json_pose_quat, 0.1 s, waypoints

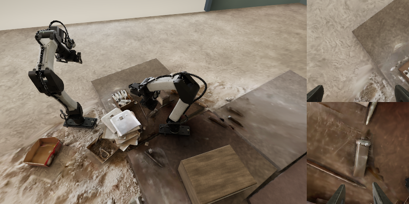R 115 -152 78, 19 -11 -98, -48 -88 0, 38. L 268 370 310, 45 2 -89, 3 -100 0, 94. Camera -529 -233 887, 65 6 -75, 10 -99 0
{"right": {"position": [0.115, -0.152, 0.078], "rotation": [0.028, 0.963, -0.245, 0.106], "gripper": 0.038}, "left": {"position": [0.268, 0.370, 0.310], "rotation": [0.005, -0.973, -0.013, -0.229], "gripper": 0.094}}

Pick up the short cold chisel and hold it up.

{"right": {"position": [0.115, -0.152, 0.070], "rotation": [0.030, 0.942, -0.323, 0.084]}}
